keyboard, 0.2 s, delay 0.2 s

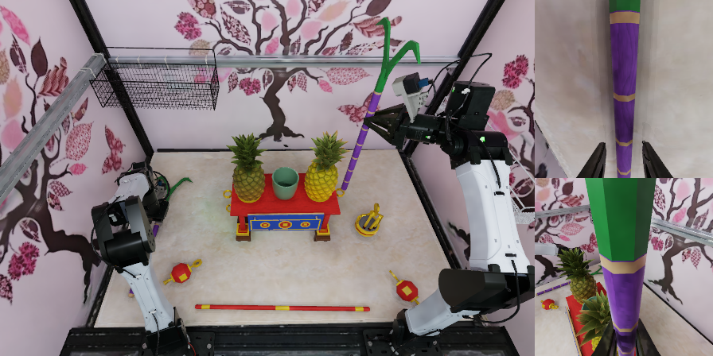R 245 407 513, -82 21 54, 55 1 83, 17. L -393 847 494, -12 99 1, 99 12 -6, 34. Camera 880, 0 77 63, 100 0 0

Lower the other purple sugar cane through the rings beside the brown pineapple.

R> a1 f3 x17 L> f2 w1 x1
